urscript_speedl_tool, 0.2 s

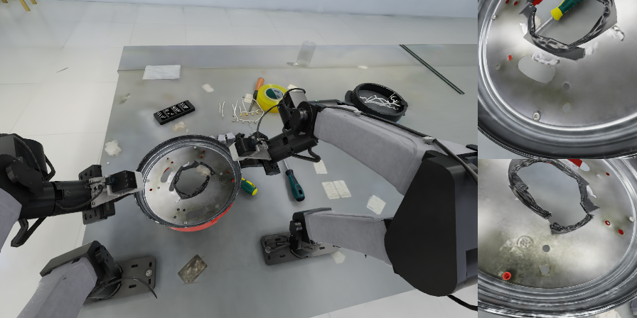R 41 429 282, -76 65 -7, -31 -26 92, 0. L -197 431 202, 58 67 46, 29 36 -89, 0. Camera 555, 8 81 58, 100 -9 0

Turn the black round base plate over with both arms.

speedl(in_tool([0.088, 0.192, 0.042, 0.41, 0.21, 0.83]), a=5) # right
rq_move(255) # right
speedl(in_tool([0.005, -0.113, -0.082, 0.35, 0.11, -1.24]), a=5) # left
rq_move(255) # left
